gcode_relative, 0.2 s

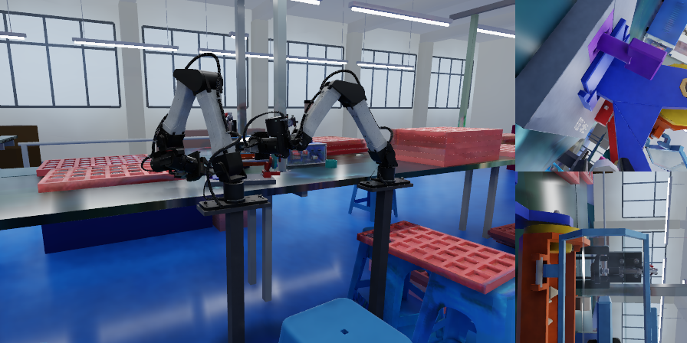R 262 146 158, 97 23 -7, 8 -1 100, 8. L 292 294 65, 38 -86 -35, 49 -14 86, 18. Camera -882 649 288, 89 -42 -18, -43 -90 0

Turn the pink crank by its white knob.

T1 G91 G1 X1.1 Y-0.4 Z-3.3 A0.0 B0.0 C0.0 S0.0
T2 G91 G1 X0.0 Y0.0 Z0.0 A0.0 B0.0 C0.0 S12.8
